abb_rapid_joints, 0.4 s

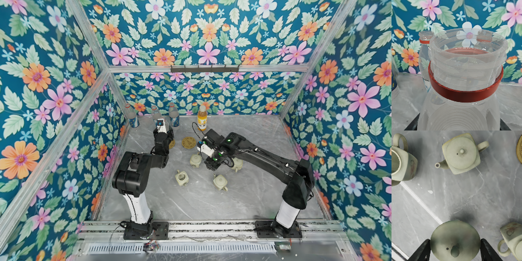R joints 48 104 94 -64 0 1, 264 -6 166, 17 20 -97, 75 -66 0, 52. L joints -11 106 46 53 -18 -4, 501 258 170, 99 12 -12, 12 -99 2, 61. Camera -107 71 888, 63 0 -78, -1 -100 -1
T_ROB_R: MoveAbsJ [48.4,103.8,93.9,-64.3,0.2,0.7], vmax, fine, tool0;
T_ROB_R: g_MoveTo 52.2;
T_ROB_L: MoveAbsJ [-10.8,106.0,46.2,53.1,-18.1,-4.3], vmax, fine, tool0;
T_ROB_L: g_MoveTo 60.9;

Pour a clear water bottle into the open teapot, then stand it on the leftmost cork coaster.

T_ROB_R: g_MoveTo 40.7;
T_ROB_L: MoveAbsJ [-10.8,107.4,46.2,52.3,-18.1,-4.1], vmax, fine, tool0;
T_ROB_L: g_MoveTo 45.9;
